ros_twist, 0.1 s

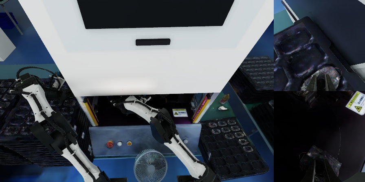R 416 14 282, 42 -62 -66, -82 -57 2, 14. L 433 432 448, 60 -45 -66, -58 -81 2, 13. Camera -65 72 1045, 63 -1 -77, -3 -100 -1

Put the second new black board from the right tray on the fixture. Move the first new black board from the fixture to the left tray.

right_twist: {linear: {x: 0.000, y: 0.000, z: 0.000}, angular: {x: 0.00, y: 0.00, z: 0.00}}
right_gripper: {position: 0.010}
left_twist: {linear: {x: -0.001, y: -0.004, z: -0.014}, angular: {x: -0.04, y: 0.02, z: -0.01}}
left_gripper: {position: 0.009}
